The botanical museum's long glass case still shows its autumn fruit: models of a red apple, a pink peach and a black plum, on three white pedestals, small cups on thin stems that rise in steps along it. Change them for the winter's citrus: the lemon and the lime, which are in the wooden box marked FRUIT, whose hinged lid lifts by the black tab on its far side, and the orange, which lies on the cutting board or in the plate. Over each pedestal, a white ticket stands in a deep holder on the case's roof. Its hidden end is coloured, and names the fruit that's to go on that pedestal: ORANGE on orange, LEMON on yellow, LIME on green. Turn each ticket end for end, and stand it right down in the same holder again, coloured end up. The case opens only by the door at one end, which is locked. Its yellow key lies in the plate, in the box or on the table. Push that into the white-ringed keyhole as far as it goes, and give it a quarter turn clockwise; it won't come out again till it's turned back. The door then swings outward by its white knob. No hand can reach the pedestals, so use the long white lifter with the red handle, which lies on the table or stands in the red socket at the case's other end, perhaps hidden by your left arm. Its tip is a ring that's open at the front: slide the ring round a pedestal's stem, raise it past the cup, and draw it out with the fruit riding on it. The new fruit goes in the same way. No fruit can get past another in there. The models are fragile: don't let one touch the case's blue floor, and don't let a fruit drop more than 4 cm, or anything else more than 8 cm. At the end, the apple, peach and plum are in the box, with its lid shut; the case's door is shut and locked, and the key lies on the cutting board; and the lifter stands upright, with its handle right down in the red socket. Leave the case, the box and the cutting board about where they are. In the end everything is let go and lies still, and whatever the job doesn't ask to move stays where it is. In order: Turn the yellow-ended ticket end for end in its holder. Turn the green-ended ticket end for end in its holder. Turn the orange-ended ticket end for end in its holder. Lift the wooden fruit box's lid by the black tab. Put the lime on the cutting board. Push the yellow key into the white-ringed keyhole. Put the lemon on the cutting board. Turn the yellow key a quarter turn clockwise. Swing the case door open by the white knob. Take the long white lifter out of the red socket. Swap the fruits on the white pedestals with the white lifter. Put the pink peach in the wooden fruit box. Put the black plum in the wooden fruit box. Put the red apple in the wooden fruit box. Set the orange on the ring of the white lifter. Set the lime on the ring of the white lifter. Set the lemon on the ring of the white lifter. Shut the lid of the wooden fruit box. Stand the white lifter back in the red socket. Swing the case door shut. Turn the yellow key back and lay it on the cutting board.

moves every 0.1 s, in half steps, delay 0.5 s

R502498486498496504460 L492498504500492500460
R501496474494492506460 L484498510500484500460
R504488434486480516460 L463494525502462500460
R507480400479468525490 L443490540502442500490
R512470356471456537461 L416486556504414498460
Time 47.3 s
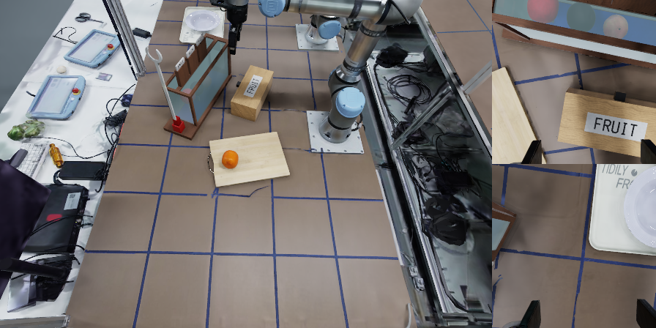C561 R475677585492600502486497599087 L490670470495600497516504599087

R515464322465444545475 L394484571506392498474
R518458297459438551487 L376488581506376498482
R520456283457434553487 L366492590506366498483
R522454277455432555500 L366498590506366498500
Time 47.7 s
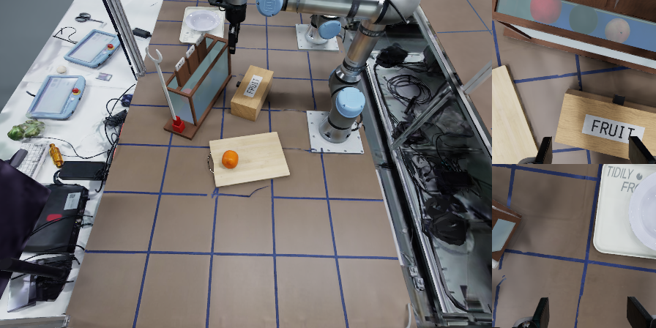C561 R475677583491600500484498599074 L489670471495600497512504599070

R524452275456430557500 L368502590506366498500
R526452273456430557500 L382506579506382498500
R526450273456430557500 L396506571506396498500
R526452277455430555500 L421506554504420498500
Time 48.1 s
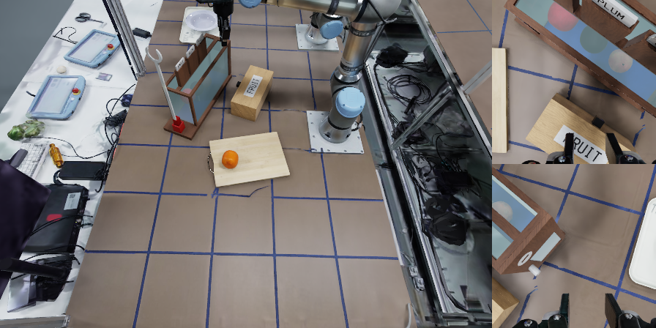C561 R476673562475595482462508592035 L476668479497600497468502595031

R526456281455432555500 L441506542504440500500
R525460303459438549500 L463504527502462500500
R525466325465444543500 L478502517502478500500
R520474365473458535500 L488500510500488500500
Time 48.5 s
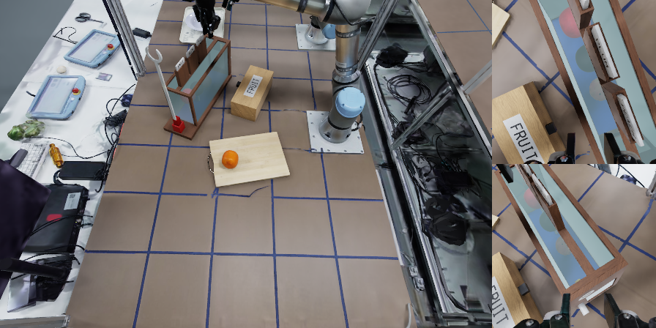C561 R477669538464584459439512578034 L462668488499600498427501569029

R517482399481468525500 L494500506
R510486436486480516500 L498500504
R505492462492488510500
R503494478496494506500
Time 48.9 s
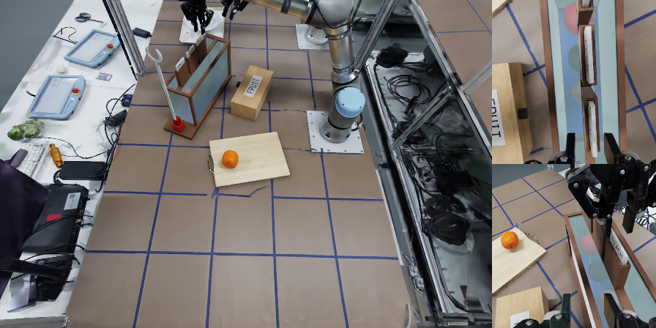C561 R480662509462563432415506553034 L452669494500600500409500541029

R502496488
R500498494
hold
hold
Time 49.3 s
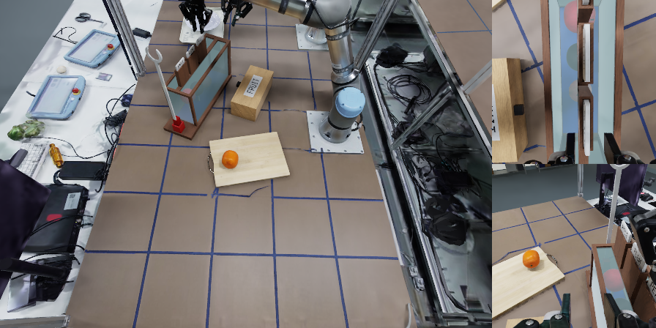C561 R482660495466552421408500539034 L451669495500600500407500537029

hold
hold
hold
L500512498
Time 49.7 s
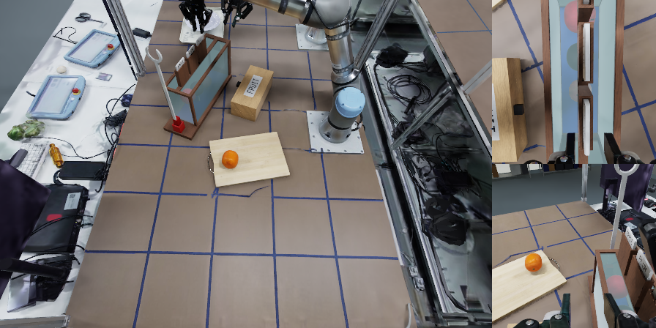C561 R482659494467550420407499538034 L451669495500600500407500537029

L500524498
L500544498
L500560498
L500556498
L500548498
L500532498502502502470
L500520498502502502470
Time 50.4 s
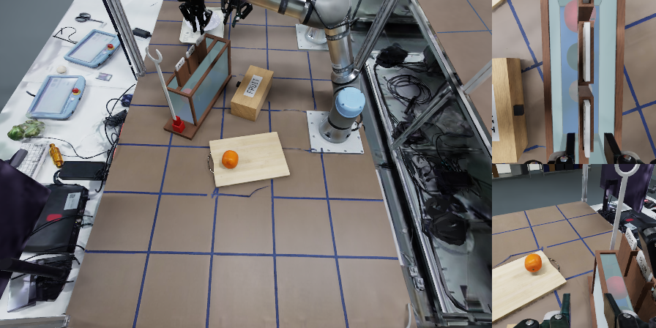C561 R482659493467550420407499538034 L451670495500600500407500537029

L500510498502502502470
hold
L500500498500500500486
L500498500500500500493
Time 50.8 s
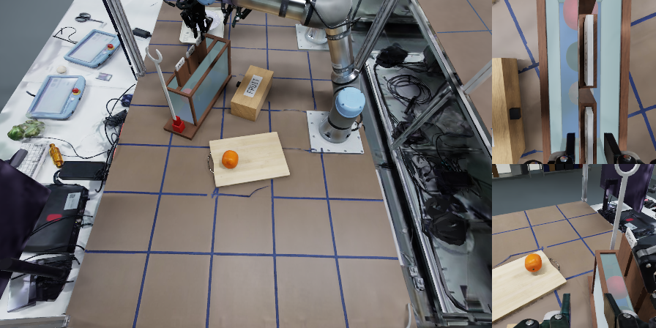C561 R482659493467550420407499538034 L451677495500600500407500537029

L500484500500498500493
L500468500500498500493
L500428500
L500394500
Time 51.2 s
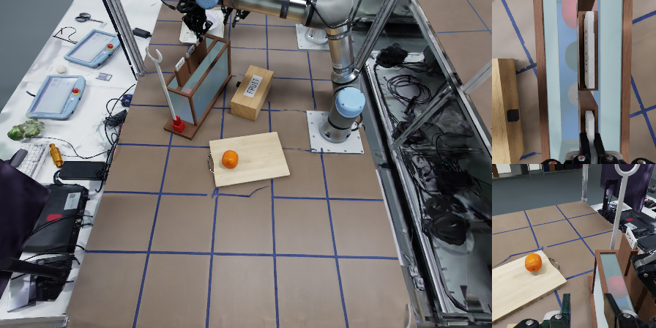C561 R482659493467550420407499538034 L451679495500600500408500538006

L496368502498500500493
L494354504496500500493
L504374496502500498493
L516398490508500496493
L543440471522500491493
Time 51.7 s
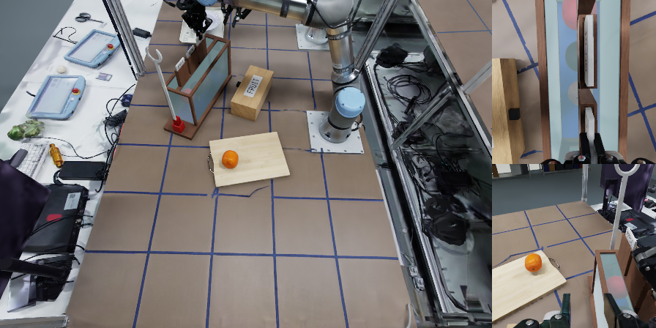C561 R482659493467550420407499538034 L451675495499600500407499538006

L563476454536500485493
L594502433551500479493
L620520419565500474493
L624528417567500472493
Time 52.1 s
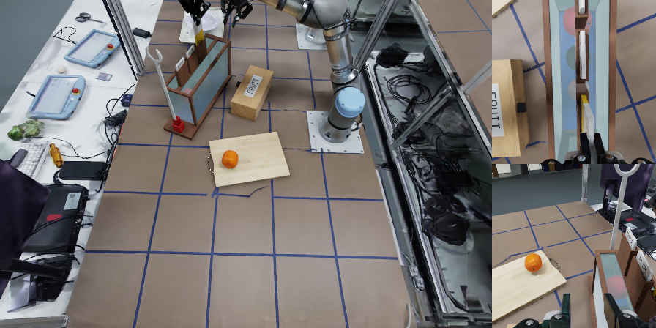C561 R482659493467550420407499538034 L451659495499600500407499538006

L620528419565498474493
L596522435553498479493
L575516452542498485493
L549510469526498489493
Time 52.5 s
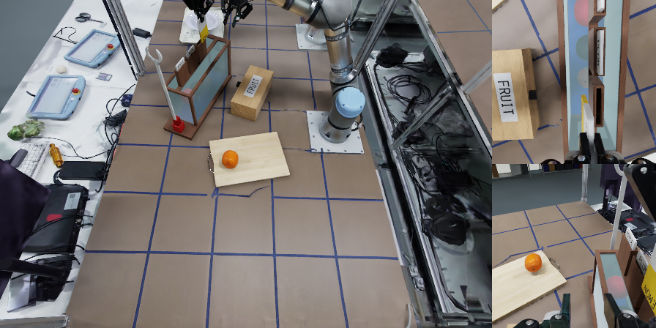C561 R482659493467550420407499538034 L458655490505599513407500538006

L530504483516498494493
L516502492508500498493
L508500496
L504498498
